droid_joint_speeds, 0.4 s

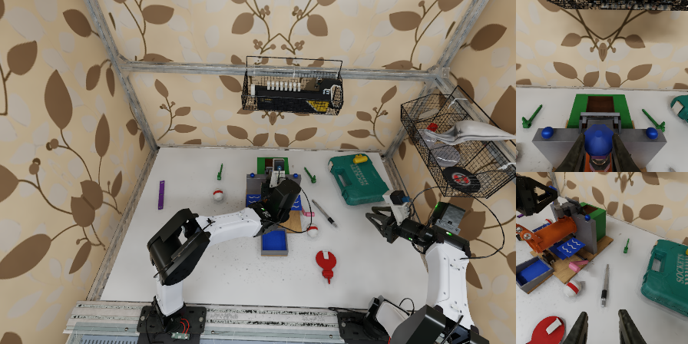R joints -32 60 47 -43 -60 -52, 272 -302 215, 70 59 -41, 65 -76 0, 29. L joints -53 106 71 16 -52 -16, 410 -3 220, 98 3 -21, 3 -100 0, 25. Camera -128 51 879, 64 1 -77, 3 -100 1

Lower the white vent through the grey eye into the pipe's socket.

[0.00, 0.00, 0.00, 0.00, 0.00, 0.00, 0.69, -0.01, 0.00, -0.01, 0.01, 0.00, 0.01, 1.00]
